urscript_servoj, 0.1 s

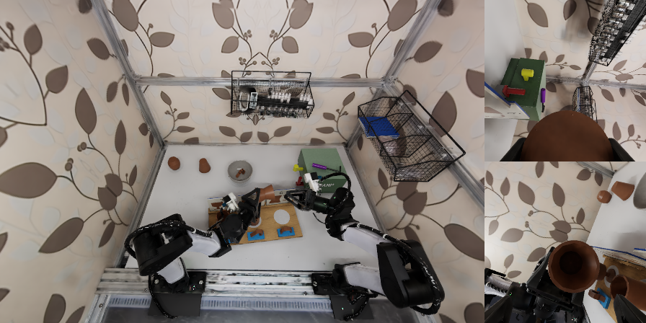R joints 8 73 21 51 -64 67, 264 -114 218, 31 95 0, 35 -11 -93, 86. L joints -60 90 24 68 -30 -96, 273 3 199, 87 -50 3, 4 13 99, 63. Camera -124 55 898, 63 1 -77, 1 -100 -1
servoj([0.1355, 1.2780, 0.3628, 0.8938, -1.1089, 1.1724]) # right
rq_move(20) # right
servoj([-1.0427, 1.5705, 0.4271, 1.1926, -0.5187, -1.6774]) # left
rq_move(82) # left

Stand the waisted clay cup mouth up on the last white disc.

servoj([0.1335, 1.2782, 0.3586, 0.8902, -1.1101, 1.1712]) # right
servoj([-1.0661, 1.6007, 0.4419, 1.2586, -0.5518, -1.6868]) # left
rq_move(98) # left
